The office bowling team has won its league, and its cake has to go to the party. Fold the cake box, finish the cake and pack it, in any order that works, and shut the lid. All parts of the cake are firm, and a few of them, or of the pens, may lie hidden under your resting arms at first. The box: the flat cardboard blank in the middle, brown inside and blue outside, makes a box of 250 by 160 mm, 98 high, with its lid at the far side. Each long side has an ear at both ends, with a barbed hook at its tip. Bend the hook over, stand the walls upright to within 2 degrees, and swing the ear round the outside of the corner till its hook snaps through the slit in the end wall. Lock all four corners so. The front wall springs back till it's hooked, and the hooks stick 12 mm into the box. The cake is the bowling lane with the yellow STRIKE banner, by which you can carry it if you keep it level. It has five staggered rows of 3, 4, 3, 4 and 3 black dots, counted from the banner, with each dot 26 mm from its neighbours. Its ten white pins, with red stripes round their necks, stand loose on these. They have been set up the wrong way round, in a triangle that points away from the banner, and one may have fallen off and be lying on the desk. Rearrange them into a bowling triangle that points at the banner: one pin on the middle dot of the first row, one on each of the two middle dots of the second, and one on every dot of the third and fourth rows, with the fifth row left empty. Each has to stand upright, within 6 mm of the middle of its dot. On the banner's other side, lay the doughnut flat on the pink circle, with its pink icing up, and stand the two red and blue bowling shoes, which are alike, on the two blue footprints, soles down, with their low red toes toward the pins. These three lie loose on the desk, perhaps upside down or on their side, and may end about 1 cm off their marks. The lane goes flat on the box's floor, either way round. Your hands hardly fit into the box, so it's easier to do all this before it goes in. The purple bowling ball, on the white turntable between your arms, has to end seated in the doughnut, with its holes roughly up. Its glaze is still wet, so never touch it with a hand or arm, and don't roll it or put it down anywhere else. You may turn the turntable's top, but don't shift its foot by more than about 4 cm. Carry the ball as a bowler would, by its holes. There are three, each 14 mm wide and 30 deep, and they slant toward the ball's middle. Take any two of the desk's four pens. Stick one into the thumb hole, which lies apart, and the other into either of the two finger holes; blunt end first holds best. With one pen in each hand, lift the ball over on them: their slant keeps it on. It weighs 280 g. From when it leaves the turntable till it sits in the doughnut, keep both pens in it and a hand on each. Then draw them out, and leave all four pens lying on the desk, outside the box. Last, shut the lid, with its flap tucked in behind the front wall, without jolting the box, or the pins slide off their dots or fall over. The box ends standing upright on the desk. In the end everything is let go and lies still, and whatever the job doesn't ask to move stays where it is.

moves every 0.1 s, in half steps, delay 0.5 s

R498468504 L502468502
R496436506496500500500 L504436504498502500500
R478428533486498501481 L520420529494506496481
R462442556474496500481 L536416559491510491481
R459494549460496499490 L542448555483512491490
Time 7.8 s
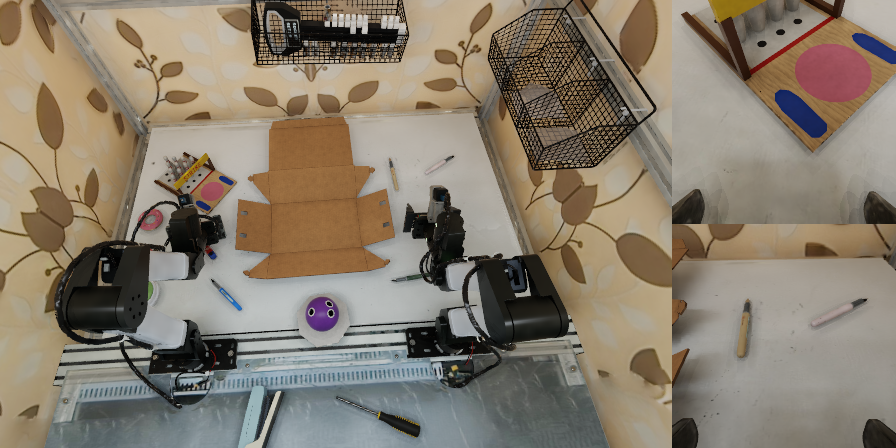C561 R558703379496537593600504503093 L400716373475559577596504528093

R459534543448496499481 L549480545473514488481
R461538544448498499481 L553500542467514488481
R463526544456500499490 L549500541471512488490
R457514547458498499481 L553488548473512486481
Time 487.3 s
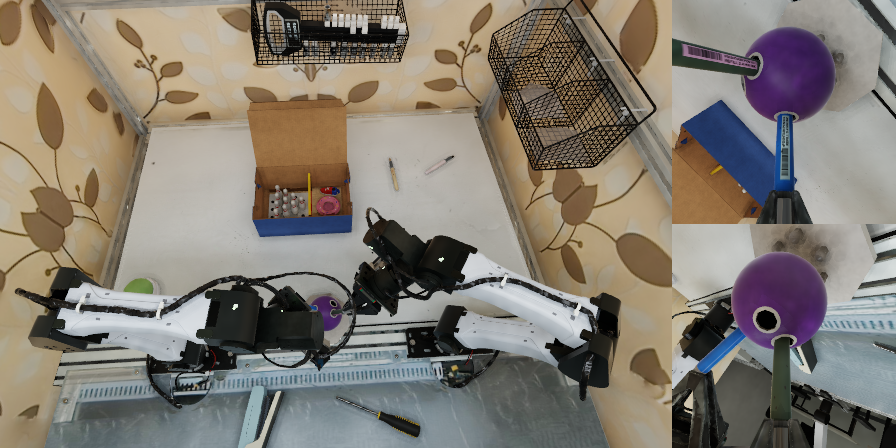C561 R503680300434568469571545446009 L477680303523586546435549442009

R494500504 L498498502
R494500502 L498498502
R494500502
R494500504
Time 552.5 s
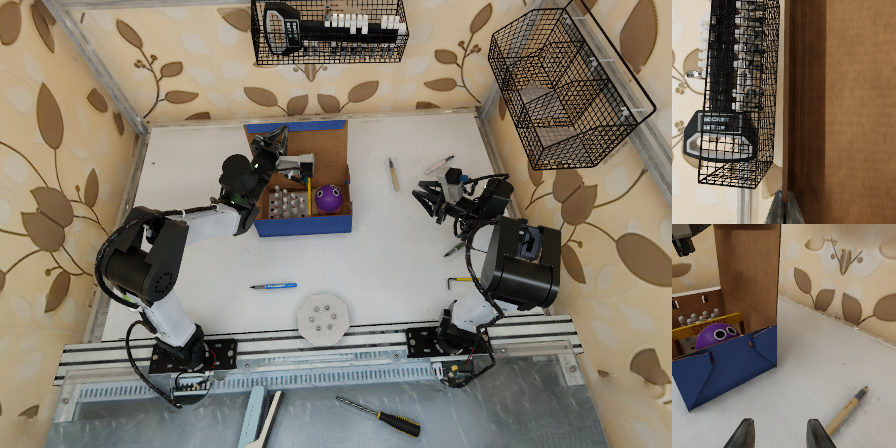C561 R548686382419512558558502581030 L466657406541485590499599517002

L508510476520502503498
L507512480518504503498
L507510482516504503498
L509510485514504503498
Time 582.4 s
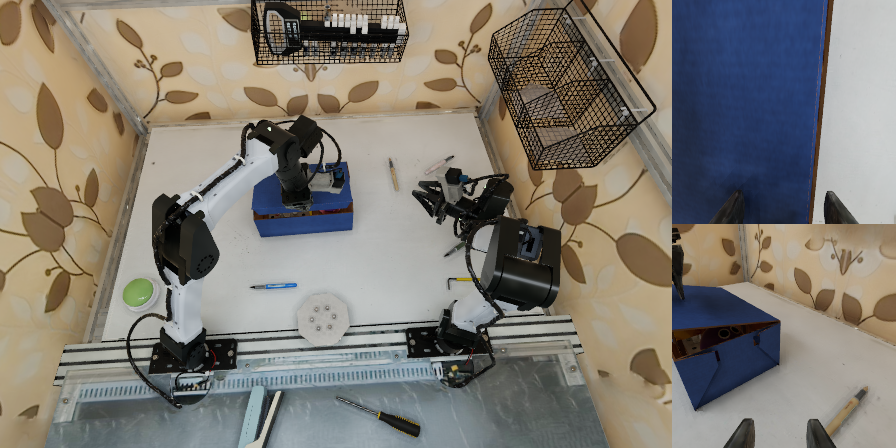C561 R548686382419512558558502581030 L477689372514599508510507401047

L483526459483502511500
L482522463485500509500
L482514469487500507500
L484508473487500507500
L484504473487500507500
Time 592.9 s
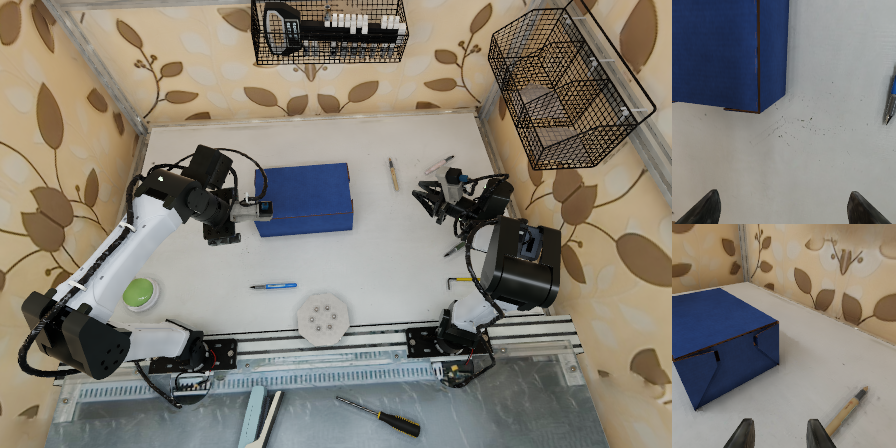C561 R548686382419512558558502581030 L438677350512595529512528405074

L471524482493504508500
L473528480491504507500
L473528480489502507505
L477528480489502507505
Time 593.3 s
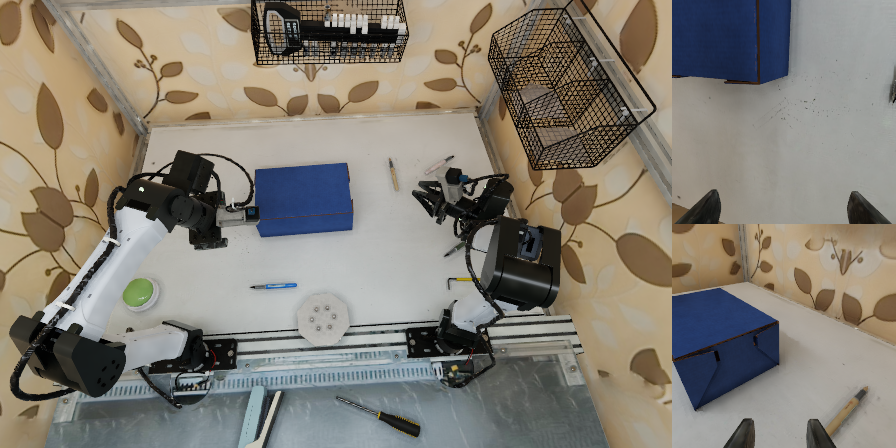C561 R548686382419512558558502581030 L432676348511594533511531406074

L479530479490502505500
L483530481490502505500
L487530483488502505500
L493530486488502503500
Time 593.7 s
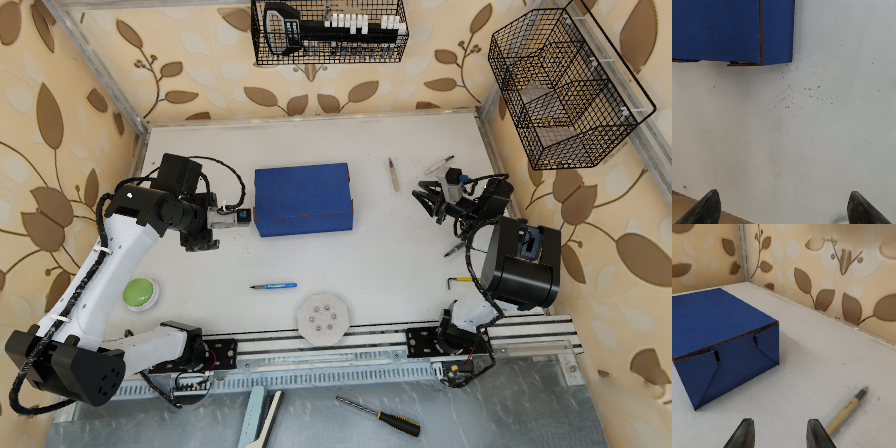C561 R548686382419512558558502581030 L428675347509593535510534407075

L495530488488502503500
L495530488488502503500
L495530486488502503500
L495530486488502503500
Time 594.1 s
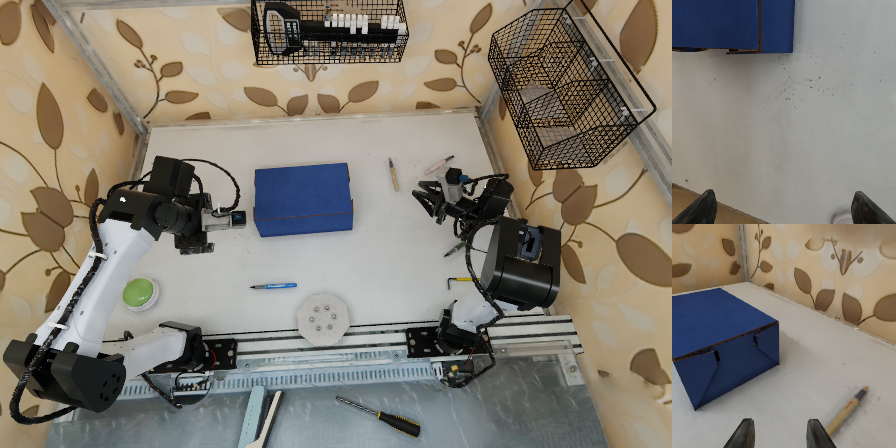C561 R548686382419512558558502581030 L425675347508593536510536407079

L495530488488500503500
L495530488486500503500
L495530486486500503500
L495530488486500503500
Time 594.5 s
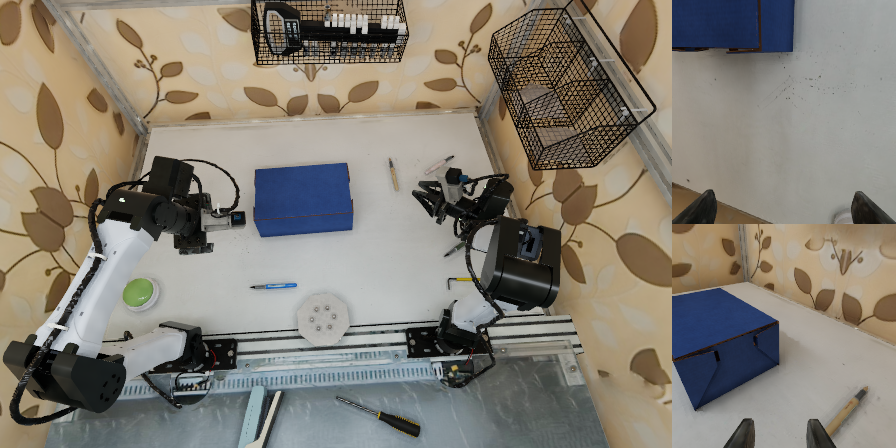C561 R548686382419512558558502581030 L425675346508593536509536407079

L495530488488500503500
L495530488488500503500
L495530488488500503500
L495530488488500503500
L495530488488500503500
L495530490488500503500
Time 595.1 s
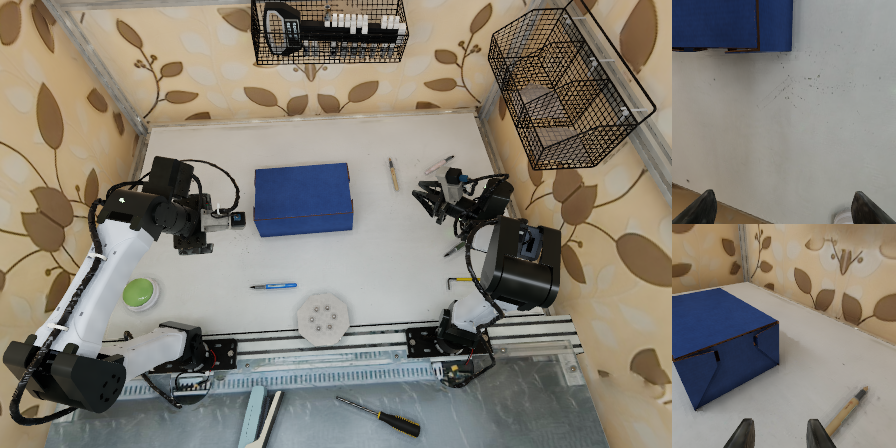C561 R548686382419512558558502581030 L425675346508593536509535407079

L497526490490500503500
L498518494492500501500
L498514496494502502500
L498514496494502502500
L498514496494500502500
L498514496494500502500
L498514496494500502500
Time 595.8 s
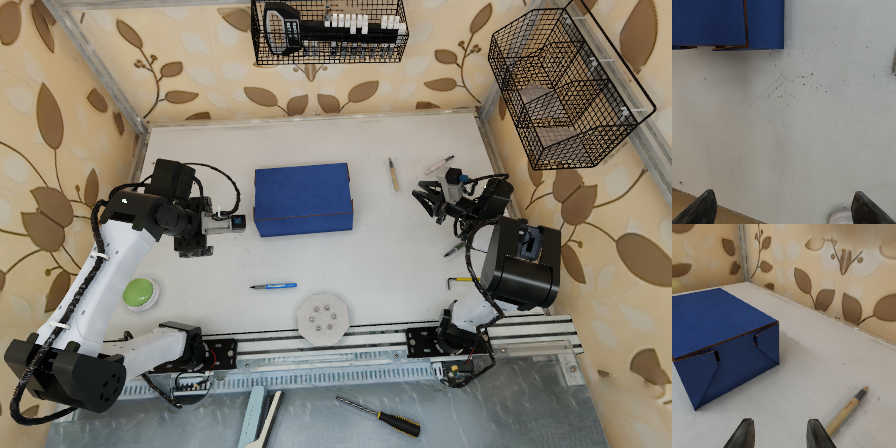C561 R548686382419512558558502581030 L425677345507594534509533406079

done
